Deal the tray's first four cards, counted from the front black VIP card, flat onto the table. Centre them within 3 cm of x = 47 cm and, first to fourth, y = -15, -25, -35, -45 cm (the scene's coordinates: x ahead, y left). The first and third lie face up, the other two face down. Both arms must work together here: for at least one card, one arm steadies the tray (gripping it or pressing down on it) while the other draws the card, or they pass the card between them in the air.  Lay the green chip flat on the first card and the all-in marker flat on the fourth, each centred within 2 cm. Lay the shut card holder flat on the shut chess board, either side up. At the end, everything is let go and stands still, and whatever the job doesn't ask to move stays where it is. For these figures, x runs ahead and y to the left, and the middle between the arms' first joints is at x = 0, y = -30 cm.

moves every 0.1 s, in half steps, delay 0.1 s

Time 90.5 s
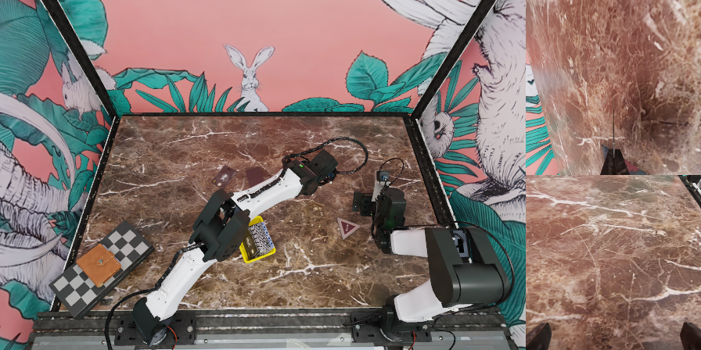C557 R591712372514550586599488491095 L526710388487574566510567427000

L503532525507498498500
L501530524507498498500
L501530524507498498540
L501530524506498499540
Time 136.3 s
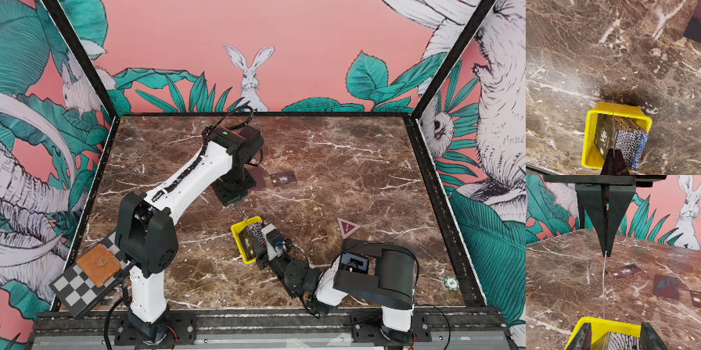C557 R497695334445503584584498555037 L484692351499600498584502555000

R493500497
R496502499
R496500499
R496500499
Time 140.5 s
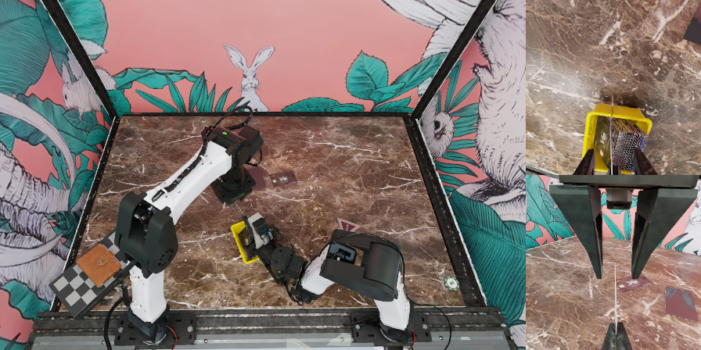C557 R489696342445501583583498555000 L483692351499600498583502555029

hold
hold
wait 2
R516502474 L500492500
R529502449 L500486500
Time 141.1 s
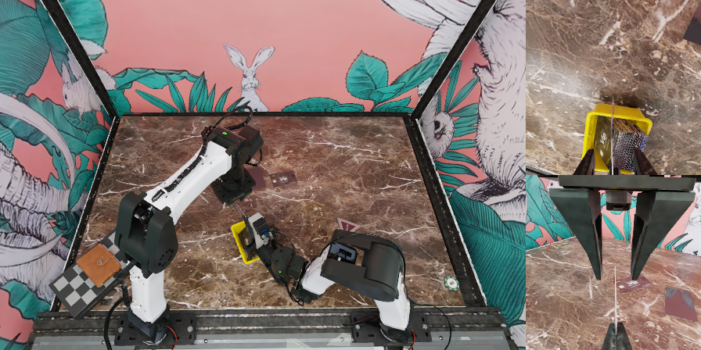C557 R490695342445501583583498555000 L483692351499600498583502555029

R534500445 L500484500
R537496483503502487500 L500478500
R547498530504504473500 L502470501
R557504556504504457500 L503468503
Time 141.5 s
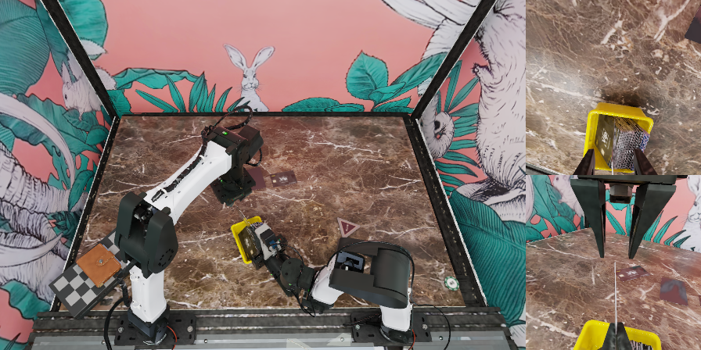C557 R497694337445503583583494555000 L483691351499600498583502555029

R558522562503502446500 L502468501
R561540562500502436500 L472474477495494503500
R570556566500506430500 L444478452489490507500
R582564574498512426500 L418484426487488507500
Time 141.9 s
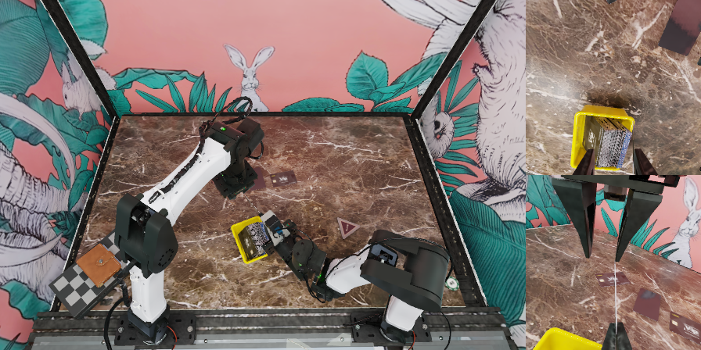C557 R501690342441508580577478559000 L485688355503600505583495556030

R596568582497520423500 L397482407482486509500
R617574597499532422500 L382484398480484512500
R615576593495542437500 L397488407476486517500
R568554552495516442500 L425492440490488510500
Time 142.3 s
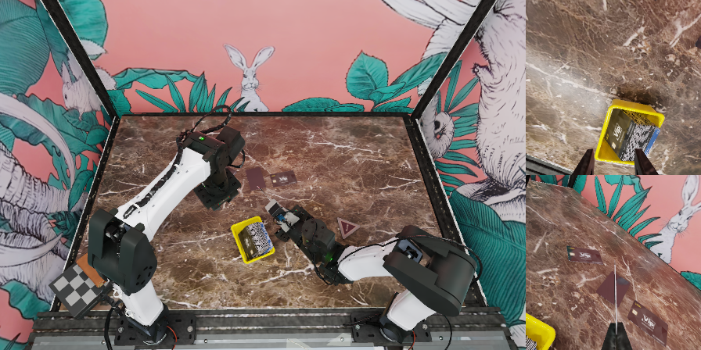C557 R514695354450522584570454554000 L473686345502600501578498563030

R540534540497500446500 L437500457496490505500
R547522553501498444500 L428508452497486503500
R554520561502498443500 L446498472503490500500
R552526557499496440500 L473492491506496499500
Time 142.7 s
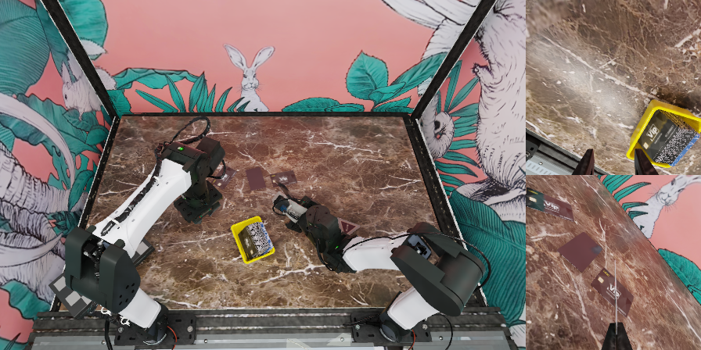C557 R523699362462533586559437550000 L462687336499600496573503568030

R549528554498494439500 L493494505
R549528554498494439500 L496500505
R550534553497494436500 L496500505
R551544554496494435500 L496500505
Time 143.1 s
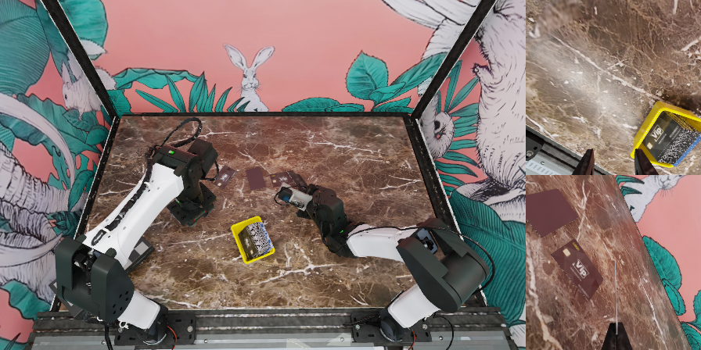C557 R533699371473539588541422547000 L460686335500600497572502570030

R553552553495496437500 L497500503
R548552549494496441500 L497500503
R537544537494496454500
R531542532494498459500
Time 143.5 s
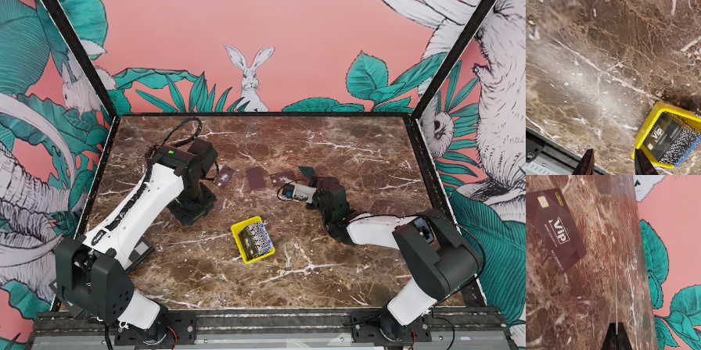C557 R541703379483544588517413547000 L460686335499600498573502569030

R526540528495500465500
R523542526495500468500
R522538523494502472500
R519532521496502476500
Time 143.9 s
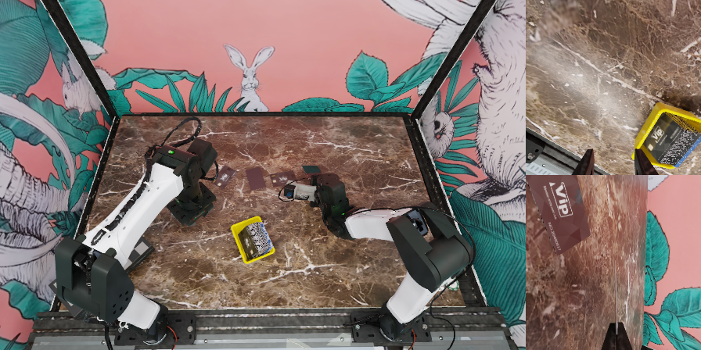C557 R544707383489547588503412547000 L460686335499600498573502569030

R516524521497502482500
R510528516497502487500
R507530513496502492500
R504534511497502495500
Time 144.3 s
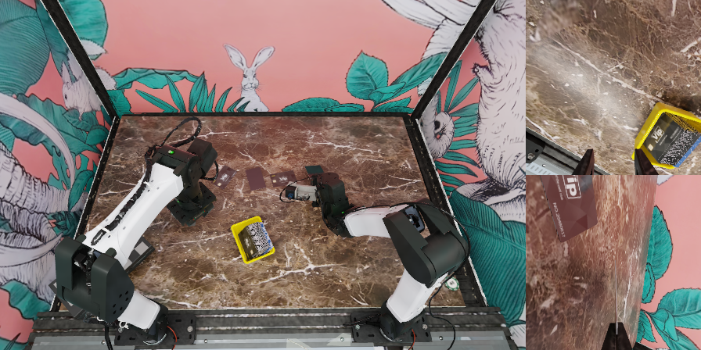C557 R546709384492548587496412548000 L460686335499600498573502569030

R504528511
R504522511
R505518509
R504518508
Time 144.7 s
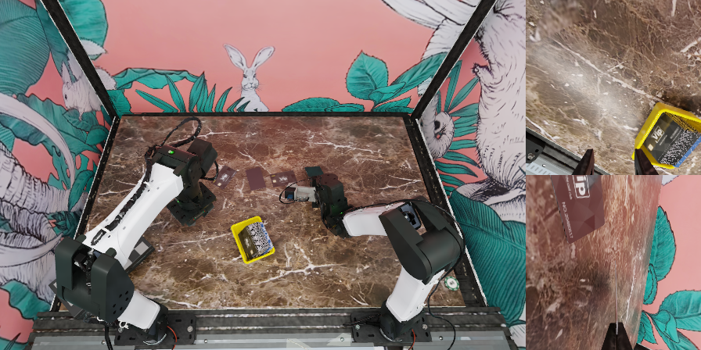C557 R546711384492548587495412548000 L460686335499600498573502569030

R504520508497504497540
R504518508498504499540
R502506507500502500529
R502498504502502501505
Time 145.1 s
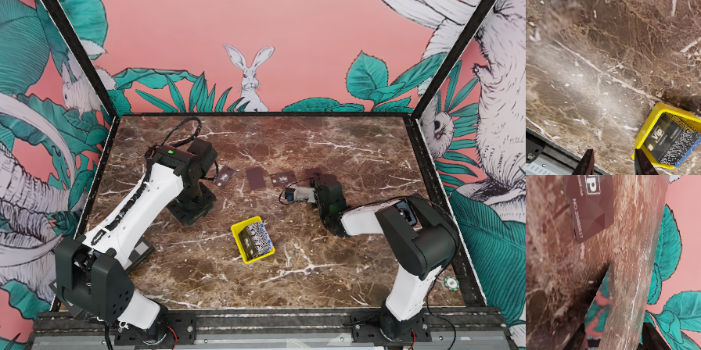C557 R546714385493549587494413549040 L460686335499600498573502569030

R499494504
R499496502
hold
hold
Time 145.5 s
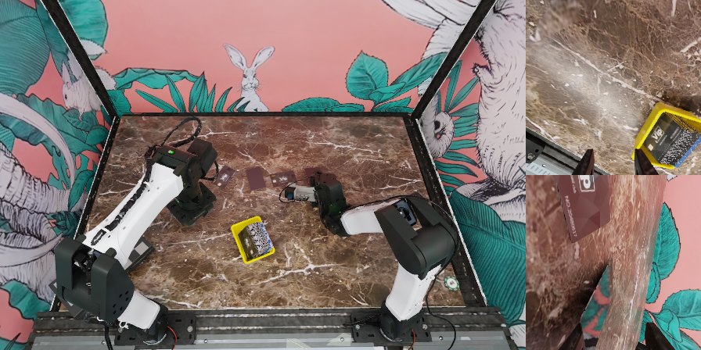C557 R547713385494549587495413548044 L460686335499600498573502569030

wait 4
R499496473
R497490446
R502460440
R497426446
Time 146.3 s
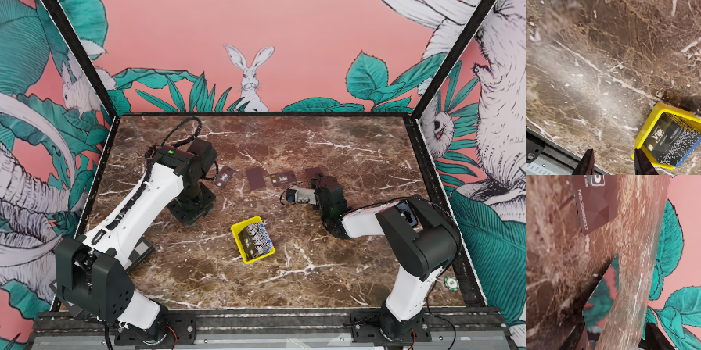C557 R548713382495550587495413549044 L460687335499600498573502569030

R511428455488504506538
R527460447468510508538
R537500438448512507520
R538520430438512510500
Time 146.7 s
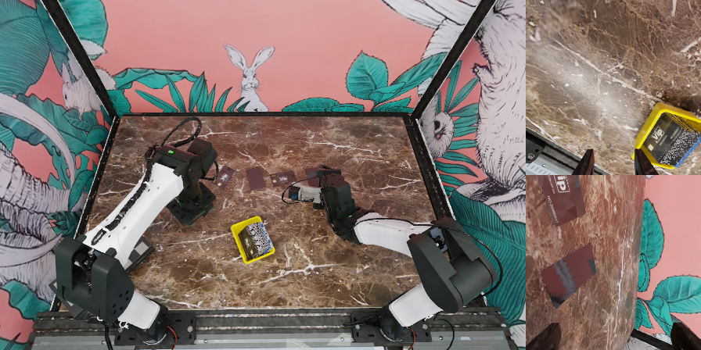C557 R548700377494550586501413550081 L460687335499600498573502569030

R541530423434514511500
R542534416433514513500
R539534410433512516500
R538530408433512516500
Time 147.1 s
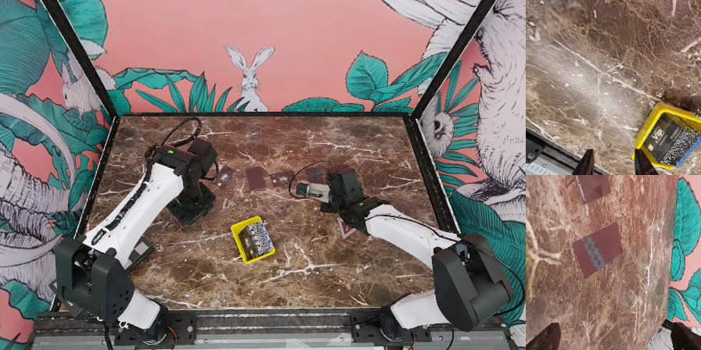C557 R554700370497569572511429569081 L460687335499600498573502569030

R537526406435512517500
R534522407435512517500
R532522405435512520500
R529520403435512520500
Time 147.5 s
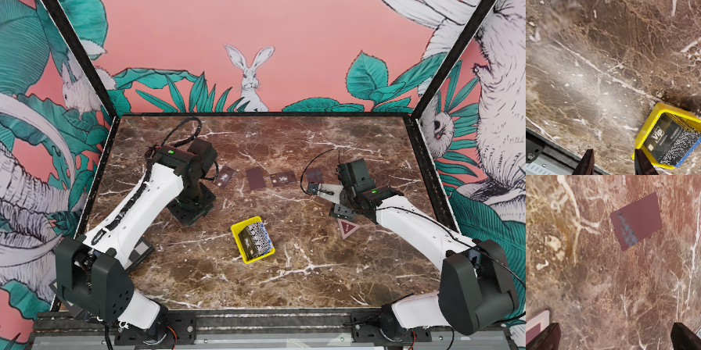C557 R561702362496585552523450583081 L460687335499600498573502569030

R517518419449506515500
R513522420450504514500
R510524424452502512500
R513522426453504514500
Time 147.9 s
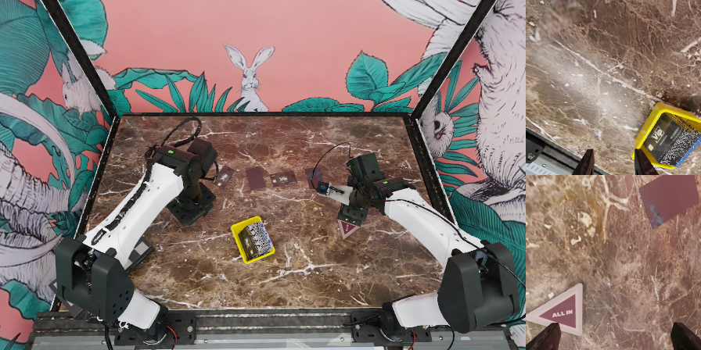C557 R565703355492594534533470590081 L460687335499600498573502569030

R507520437461502510500
R503520438464500510500
R501520444464500510500
R503520448466502511500
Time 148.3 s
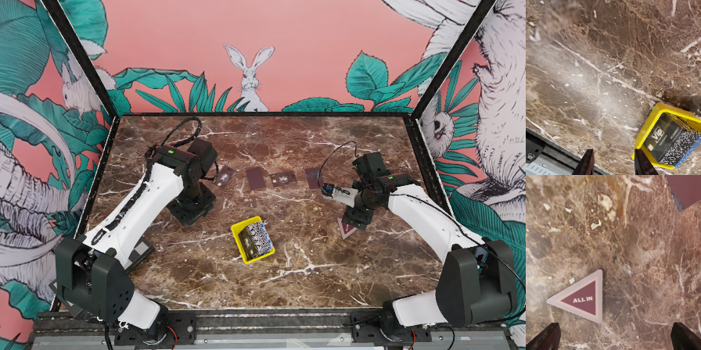C557 R567704351490596525536480591081 L460687335499600498573502569030

R502518450467502509500
R501518447467500509500
R500516449467500509500
R498514452471500510500
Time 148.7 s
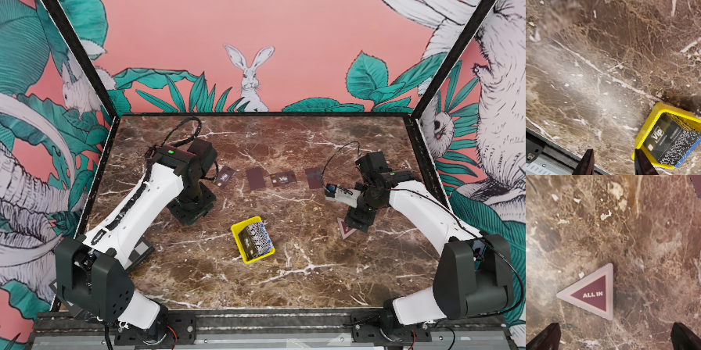C557 R569706349488598517539489591081 L460686335499600498573502569030

R495510455475498508500
R493506458479496507500
R493506461481496505500
R494506462481496505500
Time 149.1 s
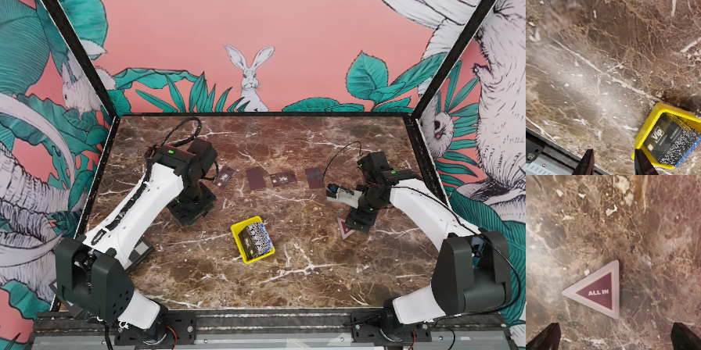C557 R569707348487598514540493591081 L460686335499600498573502569030

R494504462481496505500
R496504466483496505500
R497504475487498503500
R499502482492498501500
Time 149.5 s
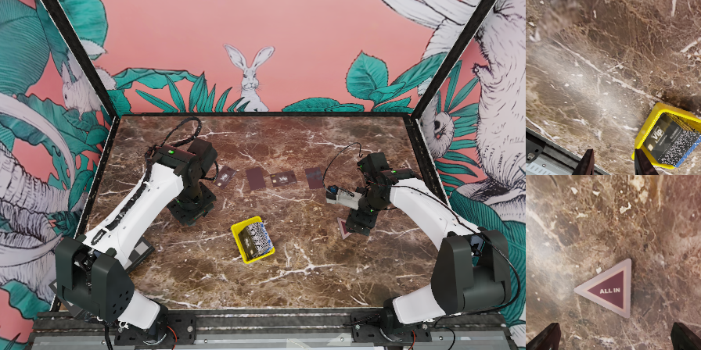C557 R569707345485599508540498592081 L460686335499600498573502569030

R500502490
R499500494
hold
hold
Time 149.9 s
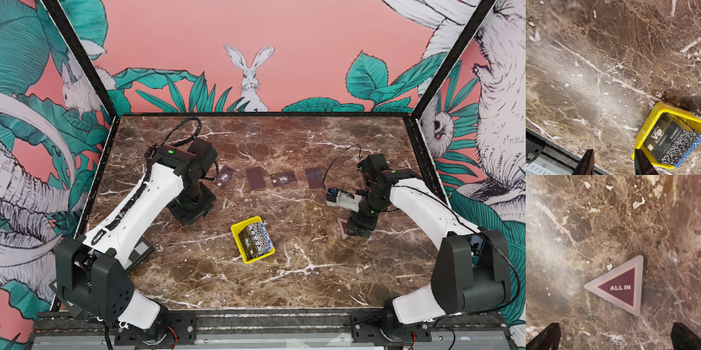C557 R569707343485599505539502592081 L460686335499600498573502569030

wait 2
R495522503
R490542502
R492544501
R492550494
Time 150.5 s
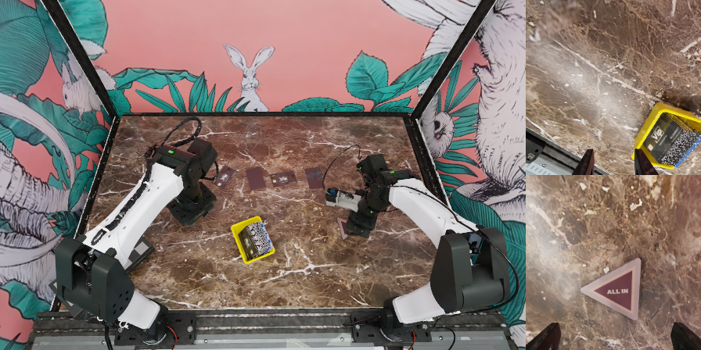C557 R568710344484599505539501592082 L460686335499600498573502569030

R491544498
R491544498
R491540498
R494530498
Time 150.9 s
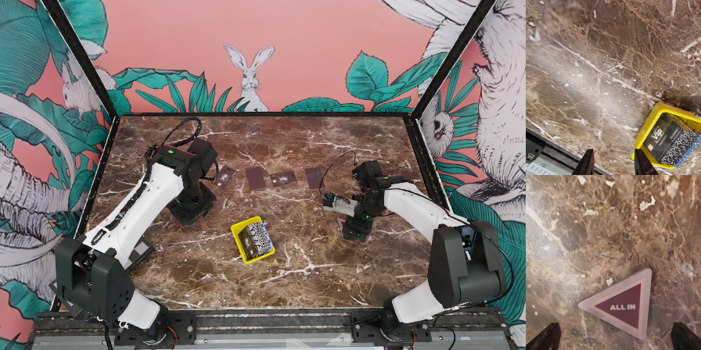C557 R568716343484599505539502592082 L460686335499600498573502569030

R496526499
R497526497
R498530493
R499530492
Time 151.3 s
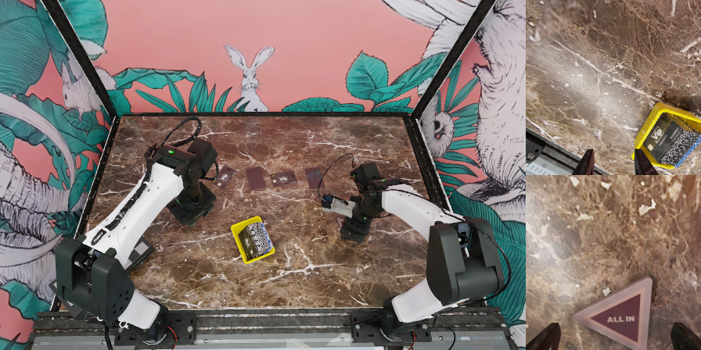C557 R567718344484599506539501592082 L460686335499600498573502569030

R498526493
R498522493
R498518493
R499516492
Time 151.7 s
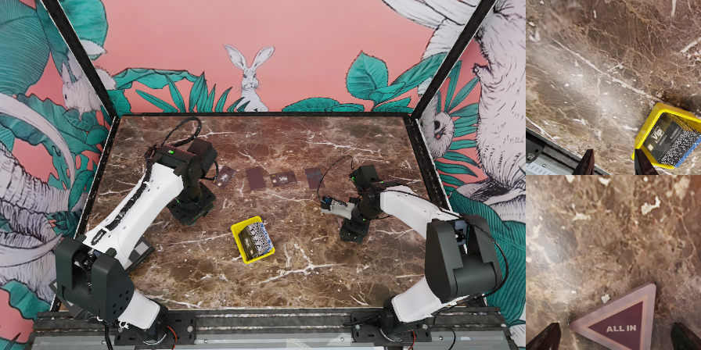C557 R567720344484599506539501592082 L460686335499600498573502569030

R499514492
R499514489
R499514489
R499514489
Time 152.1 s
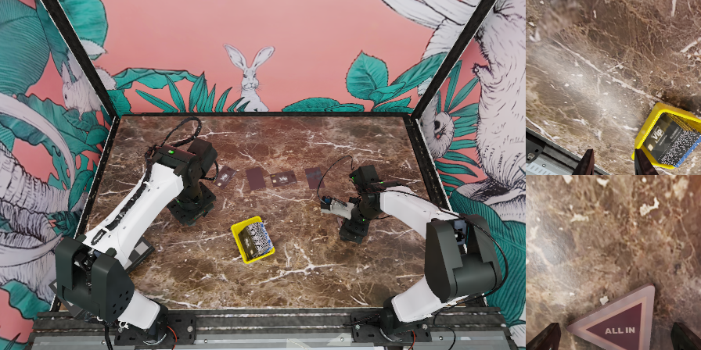C557 R567721344484599506539500592082 L460686335499600498573502569030

R499510492
R500506497
hold
hold
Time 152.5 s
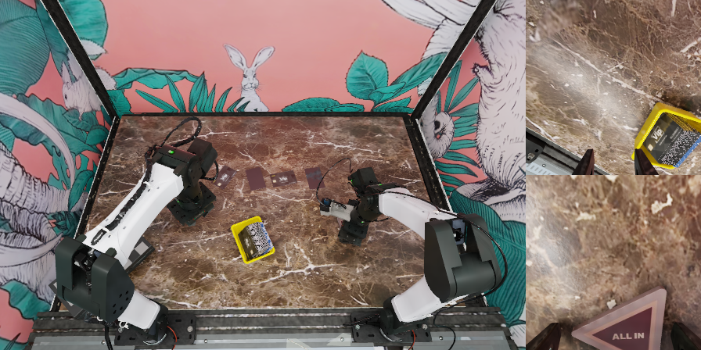C557 R567722343484599505540501592082 L460686335499600498573502569030

hold
R504502498501500498474
R504502498500500500474
R502502494498500499487
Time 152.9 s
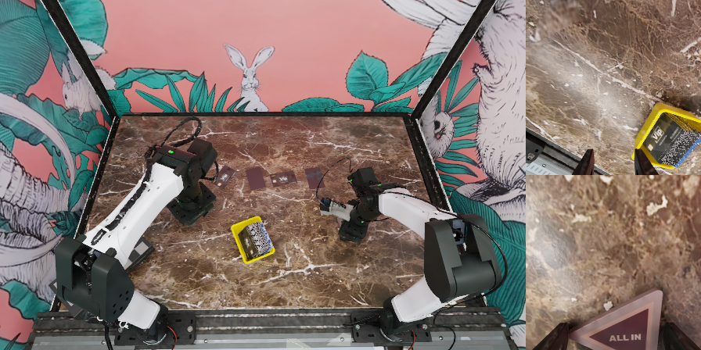C557 R567722344484599507540500592066 L460686335499600498573502569030

R502502494498500499494
R502502494498500499494
R502502494498500499494
R502502494498500499504
R502502494
R502502494
R502502494
R502502494
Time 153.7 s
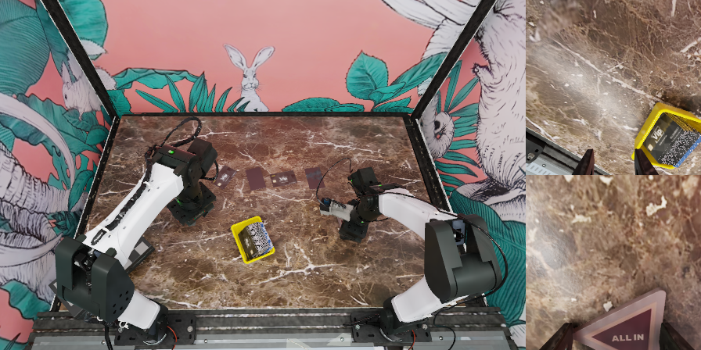C557 R567722344484599507540500592063 L460686335499600498573502569030

R502502494
R502502494
R502502494
R502502494
R502482494
R502462494
R497446516
R491430544
R480430582507498503500
R476446591507498503500
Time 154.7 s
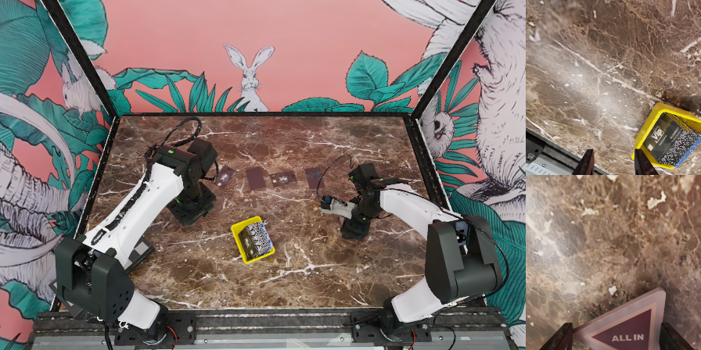C557 R567717345486599504540502592063 L460686336499600498573502569030

R478466585502496501500
R476472581
R475470588503496503500
R476470591505496504500
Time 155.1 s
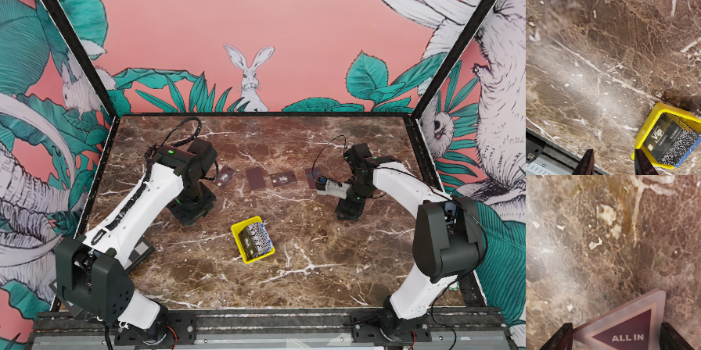C557 R564713357486599503539502592063 L460686336499600498573502569030

R476472591505494504500
R475474588505494504500
R481478562505494504500
R482480555505494504500
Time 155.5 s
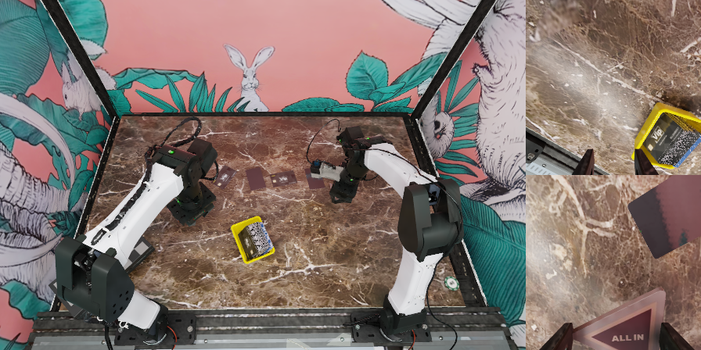C557 R561712371486599504539502592063 L460686336499600498573502569030

R481480552503494503500
R478480559505494504500
R482482547505494504500
R486484537505496504500
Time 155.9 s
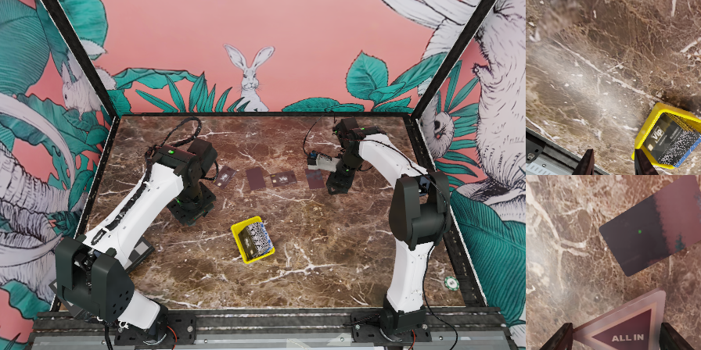C557 R559712378486599504538502593063 L460686336499600498573502569030

R486484533505496504500
R486484537505496504500
R484486539506496505500
R486486537506496505500
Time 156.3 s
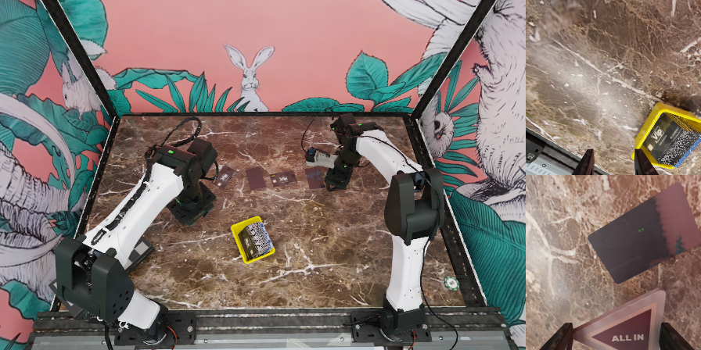C557 R559712380486599502537503593063 L460686336499600498573502569030

R486486533506494505500
R485484534506494505500
R486484533506494505500
R487484526506496505500
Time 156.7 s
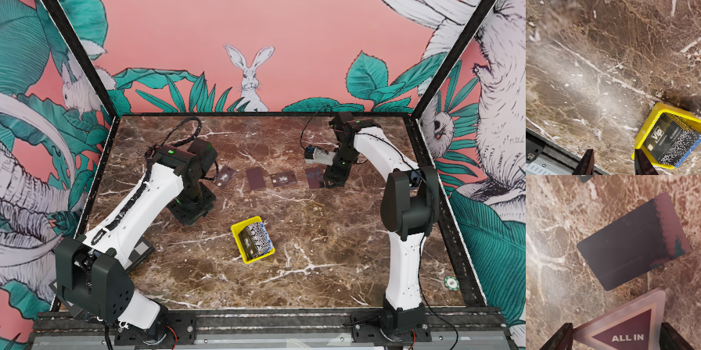C557 R558713383486599502537503593063 L460686336499600498573502569030

R489484520506496505500
R489482517506496505500
R489482517506496505500
R489482520506496505500
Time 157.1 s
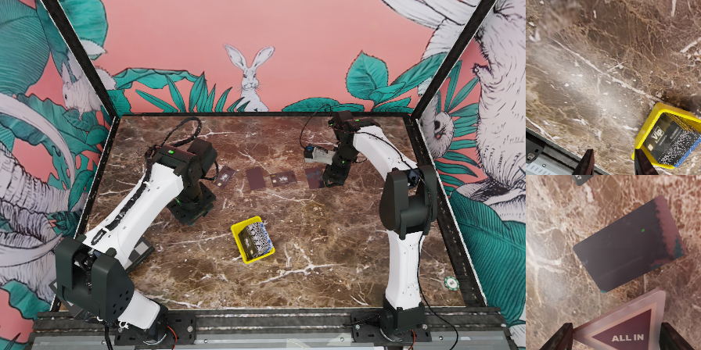C557 R558713384486599502537503593063 L460686336499600498573502569030

R489482520507496503500
R489486517506498505500
R491492508
R493496505
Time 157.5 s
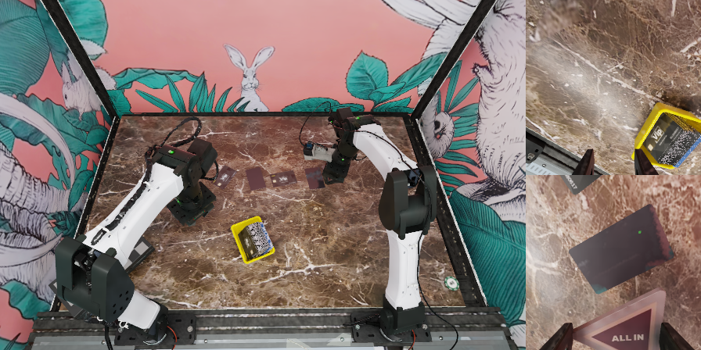C557 R557711386486599504536501593063 L460686336499600498573502569030

R495498503
hold
hold
hold
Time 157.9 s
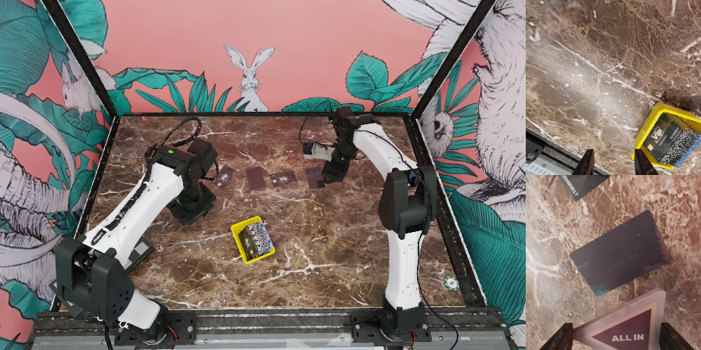C557 R557710386484599505535501594063 L460686336499600498573502569030

hold
R480514509
R463524514
R461526517
R465526515
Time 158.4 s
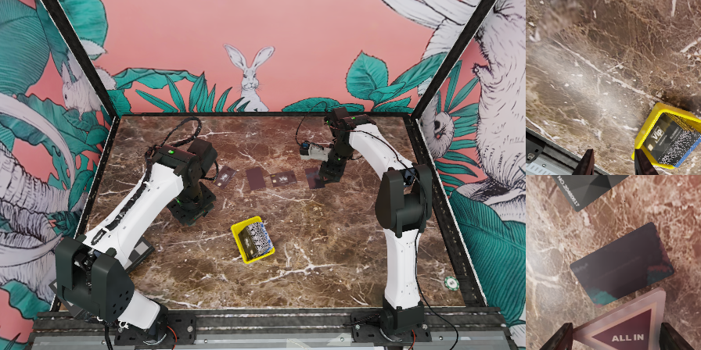C557 R553713387484599503534502594063 L460686336499600498573502569030

R475520518503506500500
R481516521506506499500
R483514517506506499500
R486512514504506498500
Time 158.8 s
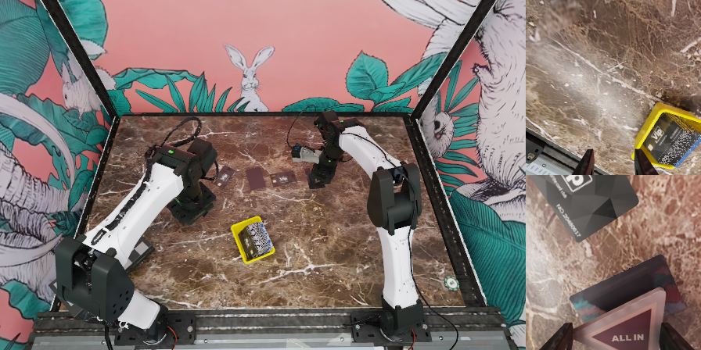C557 R548717388484599503533503594063 L460686336499600498573502569030

R490510515504506498500
R497512513504506498500
R501514511504506498500
R505512509
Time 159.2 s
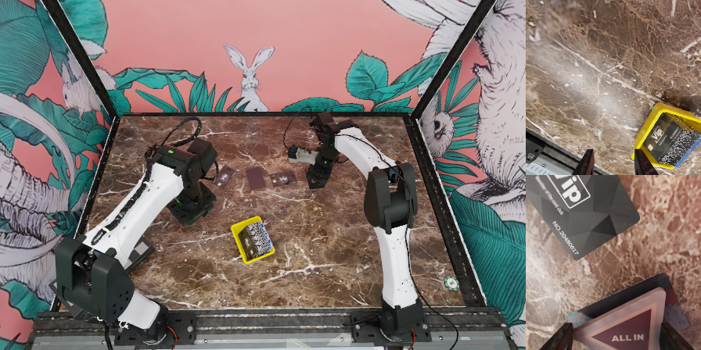C557 R546719389484599503534502594063 L460686336499600498573502569030

R506514505
R507516501
R507518498
R508516496
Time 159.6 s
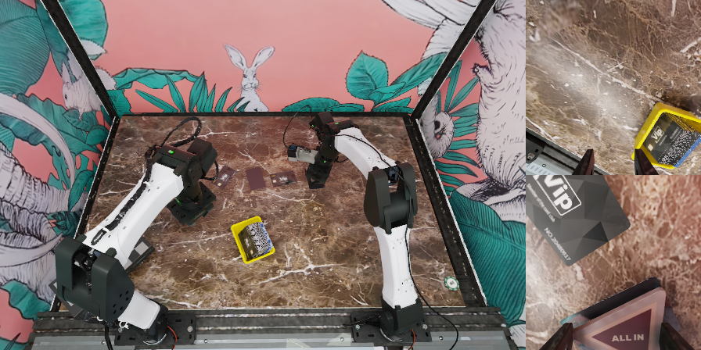C557 R546720391483598506534501594063 L460686336499600498573502569030

R508514496
R508512496
R508512496498504496514
R507510498498502496513
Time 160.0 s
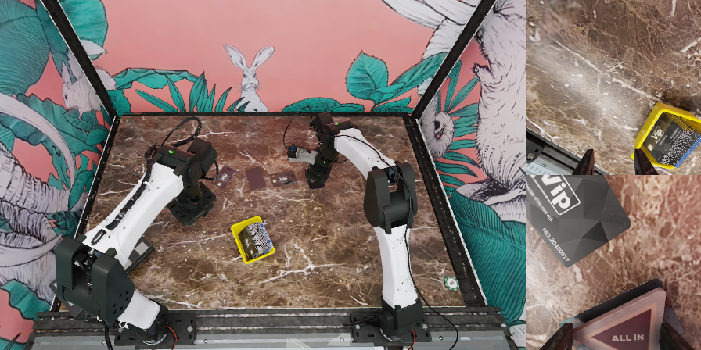C557 R546720390483598505535501594065 L460686336499600498573502569030

R506506499500502497508
R504504501
R504502501
hold
